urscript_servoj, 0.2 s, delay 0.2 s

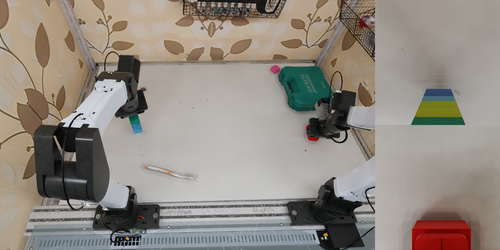R joints -17 89 38 -14 -2 -7, 307 -389 17, 41 -7 -91, -16 -99 1, 31. L joints -5 79 61 -48 -10 -22, 319 305 150, 40 14 -90, 33 -94 0, 31. Camera -175 122 748, 58 -1 -81, -2 -100 0
servoj([-0.2994, 1.5520, 0.6598, -0.2382, -0.0417, -0.1262]) # right
rq_move(171) # right
servoj([-0.0873, 1.3727, 1.0648, -0.8462, -0.1789, -0.3903]) # left
rq_move(170) # left

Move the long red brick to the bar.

servoj([-0.1310, 1.3806, 0.8055, -0.5504, 0.0417, 0.0635]) # right
rq_move(255) # right
rq_move(255) # left
